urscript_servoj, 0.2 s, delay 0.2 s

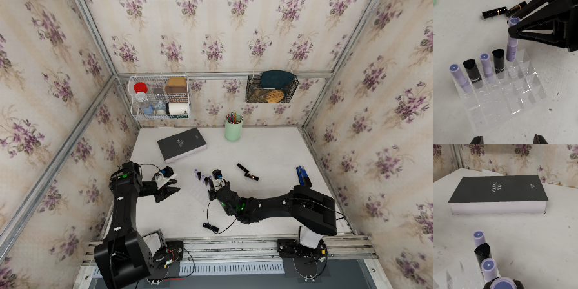R joints 69 102 47 37 38 14, 263 84 150, 86 46 -23, 47 -88 -4, 16. L joints 20 65 49 -68 56 82, 213 235 185, 35 -76 -55, -91 -41 0, 35. Camera -135 70 879, 64 -2 -77, -2 -100 1
servoj([1.1983, 1.7773, 0.8196, 0.6420, 0.6708, 0.2503]) # right
rq_move(212) # right
servoj([0.3537, 1.1342, 0.8496, -1.1785, 0.9802, 1.4266]) # left
rq_move(161) # left

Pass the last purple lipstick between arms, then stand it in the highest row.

servoj([1.1997, 1.7914, 0.8175, 0.6429, 0.6735, 0.2431]) # right
rq_move(233) # right
rq_move(159) # left
